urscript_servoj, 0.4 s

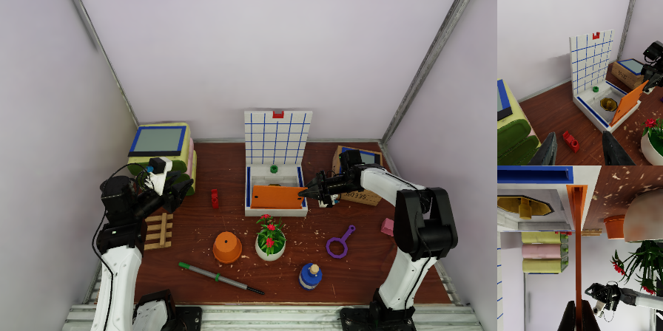R joints 5 108 73 -35 -66 109, 361 -112 149, 0 92 -39, -100 0 1, 4. L joints 14 51 43 -9 49 13, 304 250 308, 79 -58 -20, -59 -81 0, 43. Camera -117 54 883, 63 2 -78, 1 -100 -1
servoj([0.0943, 1.8906, 1.2747, -0.6188, -1.1448, 1.9021]) # right
rq_move(244) # right
servoj([0.2493, 0.8825, 0.7588, -0.1572, 0.8498, 0.2185]) # left
rq_move(130) # left

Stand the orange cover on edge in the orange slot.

servoj([0.0822, 1.9108, 1.2660, -0.6152, -1.1382, 1.8688]) # right
rq_move(255) # right
rq_move(128) # left
